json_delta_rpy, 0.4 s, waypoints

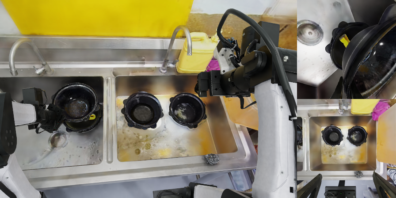R 278 -275 563, 44 1 -90, -1 -100 -1, 92. L 378 236 209, 40 -26 -88, 74 -47 48, 10. Camera -17 -1 1000, 51 -16 -84, -11 -99 12

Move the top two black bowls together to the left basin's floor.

{"right": {"position": {"x": 0.1, "y": 0.0, "z": 0.2}, "rotation": {"roll": 0.0, "pitch": -0.1, "yaw": 0.0}}, "left": {"position": {"x": 7.5, "y": -5.6, "z": 9.7}, "rotation": {"roll": -2.0, "pitch": -2.5, "yaw": -1.5}, "grip": 0.00}}
